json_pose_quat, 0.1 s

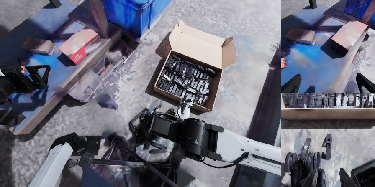R 119 -157 120, 35 -15 -92, -42 -91 -1, 39. L 269 354 306, 83 0 -55, 1 -100 2, 95. Camera 87 -1 610, 29 -1 -96, -1 -100 0
{"right": {"position": [0.119, -0.157, 0.120], "rotation": [0.038, 0.957, -0.213, 0.191], "gripper": 0.039}, "left": {"position": [0.269, 0.354, 0.306], "rotation": [0.003, 0.881, 0.010, 0.472], "gripper": 0.095}}

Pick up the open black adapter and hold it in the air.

{"right": {"position": [0.119, -0.158, 0.109], "rotation": [0.049, 0.952, -0.223, 0.205], "gripper": 0.038}}
